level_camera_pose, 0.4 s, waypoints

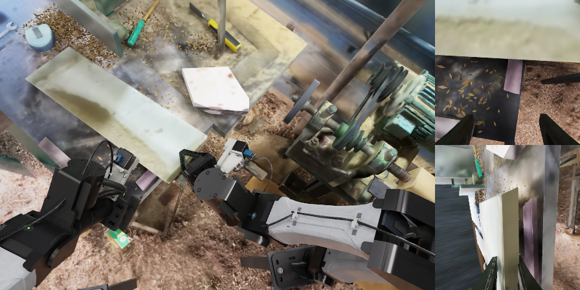R -13 644 211, -53 48 70, 32 88 -35, 21. L -141 658 138, 30 83 48, 86 -1 -51, 73. Camera 729, 8 93 35, 100 -9 0
R497661303447548570532588465021 L465664284530583548586499449073

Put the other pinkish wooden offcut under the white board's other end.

R497661303447548570532588465016 L452664286502586550600496504074
